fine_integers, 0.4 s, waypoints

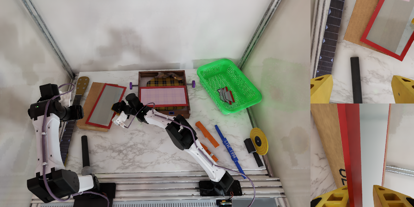R 427 250 60, 24 89 -39, 12 38 92, 20. L 295 388 251, 40 8 -91, 18 -98 0, 60. Camera -104 1 986, 52 0 -85, -2 -100 -1
42661,24973,6032,3473,24926,16477,2023,29536,38815,25078,-30206,-2696,-6473,6022

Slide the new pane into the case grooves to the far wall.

42403,25169,10215,2995,23622,18223,58,29524,38809,25076,-30207,-2695,-6472,6034
